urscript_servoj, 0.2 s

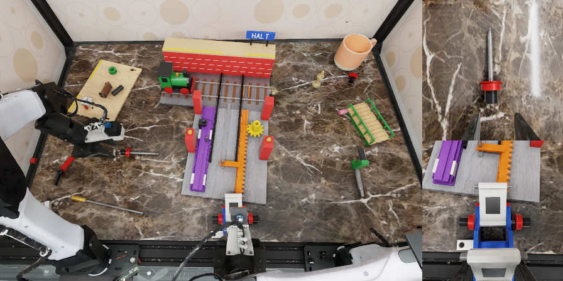R joints 103 96 61 -62 37 103, 45 -36 85, 59 0 -80, 2 -100 1, 43. L joints 17 104 65 -61 27 108, 284 310 53, -2 -48 -88, -100 -1 3, 36. Camera -3 5 702, 43 3 -90, 1 -100 -3
servoj([1.7949, 1.6773, 1.0611, -1.0817, 0.6396, 1.7989]) # right
rq_move(136) # right
servoj([0.2971, 1.8101, 1.1394, -1.0699, 0.4637, 1.8822]) # left
rq_move(155) # left

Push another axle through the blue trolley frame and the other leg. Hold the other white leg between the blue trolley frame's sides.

rq_move(255) # right
servoj([0.2664, 1.8127, 1.0949, -0.9770, 0.4699, 1.8381]) # left
rq_move(153) # left
